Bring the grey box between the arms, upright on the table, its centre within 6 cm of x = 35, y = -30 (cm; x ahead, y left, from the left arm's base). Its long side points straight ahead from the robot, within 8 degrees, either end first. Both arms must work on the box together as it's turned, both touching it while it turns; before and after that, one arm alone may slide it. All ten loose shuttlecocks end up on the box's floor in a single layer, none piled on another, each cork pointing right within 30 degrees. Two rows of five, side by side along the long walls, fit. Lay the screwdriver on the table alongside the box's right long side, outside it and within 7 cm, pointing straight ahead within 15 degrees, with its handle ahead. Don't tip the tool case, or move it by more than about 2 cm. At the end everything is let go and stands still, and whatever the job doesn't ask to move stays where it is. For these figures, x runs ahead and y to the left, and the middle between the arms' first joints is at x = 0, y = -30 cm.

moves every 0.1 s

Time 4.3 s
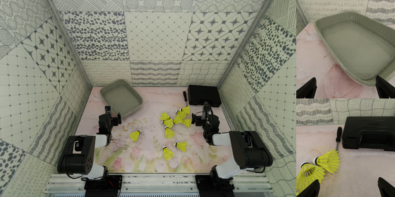C550 R593700381498540592600501501092 L439697379495541591600499506092

L509496495494502503495
L518492491488503506495
L526488487483505508492
L528486486480506510495
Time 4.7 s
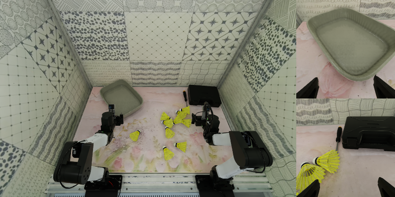C550 R593700381498540592600501501092 L447693377499548588600503500084

L525498481476506512492
L523509476472506513494
L522513473471506513492
L522511473472507513494
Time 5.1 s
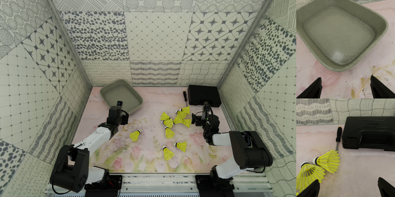C550 R593700381498540592600501501092 L457691373501566575599511489074

L522510473472508512492
L521512473472508512494
L521512472472509511492
L522510471473509511494
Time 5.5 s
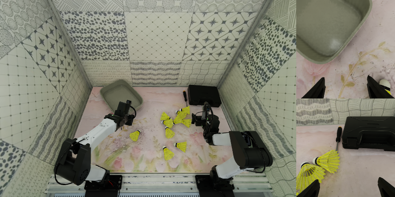C550 R593700381498540592600501501092 L467692369502582557596515475064

L522509471473510510492
L523508471473510508494
L523508471473511507492
L524508470473512506494
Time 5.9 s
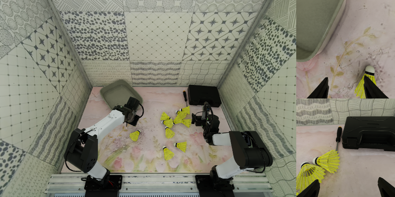C550 R593700381498540592600501501092 L476694364501593537591514461053

L515507474479509504500
L513507474481508504494
L511507476482508503495
L515506479483509503500
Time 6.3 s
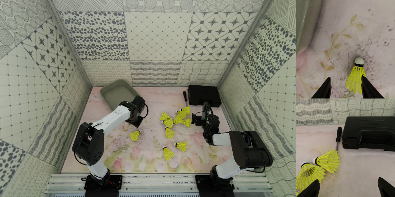C550 R593700381498540592600501501092 L482695359501598522588510453047

L512504483486508502500
L508504483488507502495
L506504485489506501495
L507504487490505501500
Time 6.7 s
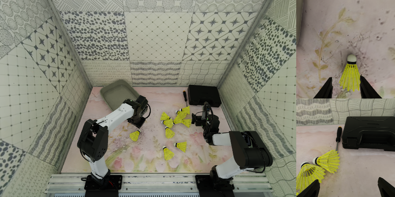C550 R593700381498540592600501501092 L485697357502599513585505448043

L508504488491505501500
L508504488491506501500
L507503488491506501500
L506503489492505501500
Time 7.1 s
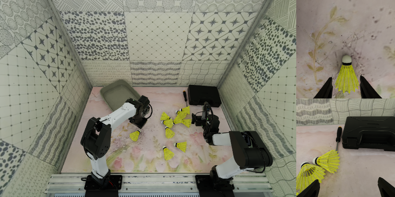C550 R593700381498540592600501501092 L488698356503600508583502444043

L503502490493504502500
L501500490494503502500
L500499492495502501500
L500499492496502501500
